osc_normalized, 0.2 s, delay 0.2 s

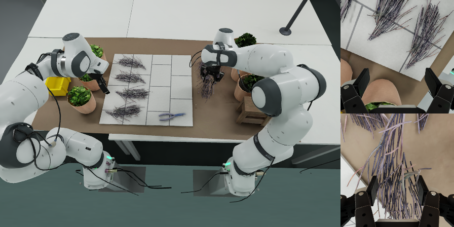R 480 -233 75, -16 8 -98, -37 -93 -2, 58. L 347 361 164, -5 -12 -99, -88 -47 10, 87. Camera -239 -29 1036, 45 2 -89, 5 -100 0

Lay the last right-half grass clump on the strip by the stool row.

[-0.084, -0.091, -0.024, 0.003, -0.002, 0.102, 0.60, -0.097, -0.055, -0.083, -0.023, -0.015, -0.132, -0.99]
